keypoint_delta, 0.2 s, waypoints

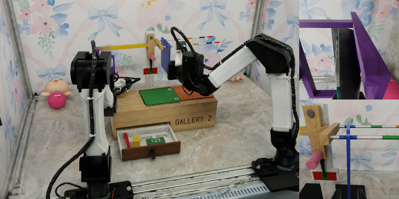R 99 463 1138, -25 1 97, 97 0 25, 19. L -205 516 1098, -33 1 95, 0 100 -1, 16. Camera 701, 0 49 87, 100 0 0

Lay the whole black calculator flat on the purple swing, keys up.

R503495485527516508519524499 L501503502502480501502512500
